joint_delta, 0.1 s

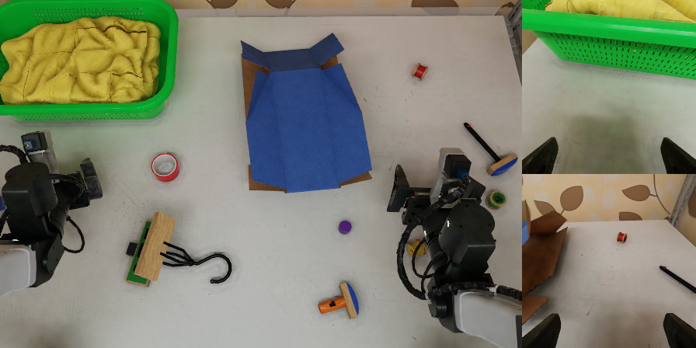R joints 1 79 8 54 2 2, 338 -306 85, 95 -2 -31, -3 -100 -2, 94. L joints 0 87 22 31 -11 -6, 364 339 49, 81 19 -55, 22 -98 -2, 94. Camera 14 -27 834, 40 1 -92, 0 -100 -1

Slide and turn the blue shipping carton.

R487474519436461515491 L495483520446511524500
